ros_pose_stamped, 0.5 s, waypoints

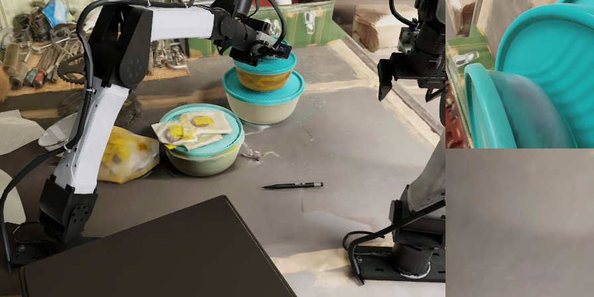R 277 -341 198, 35 0 -94, 0 -100 0, 91. L 520 -55 196, 70 -48 -52, -43 30 -85, 61. Camera -527 -4 643, 80 4 -59, 5 -100 0
right_pose: {position: {x: 0.2766, y: -0.3407, z: 0.1982}, orientation: {x: -0.984, y: 0.002, z: -0.179, w: 0.000}}
right_gripper: {position: 0.0908}
left_pose: {position: {x: 0.5200, y: -0.0547, z: 0.1956}, orientation: {x: -0.405, y: 0.773, z: -0.431, w: 0.229}}
left_gripper: {position: 0.0608}

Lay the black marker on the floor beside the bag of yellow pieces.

right_pose: {position: {x: 0.2766, y: -0.3406, z: 0.1983}, orientation: {x: -0.984, y: 0.001, z: -0.179, w: -0.001}}
right_gripper: {position: 0.0918}
left_pose: {position: {x: 0.4320, y: -0.0072, z: 0.2194}, orientation: {x: -0.433, y: 0.774, z: -0.415, w: 0.203}}
left_gripper: {position: 0.0620}
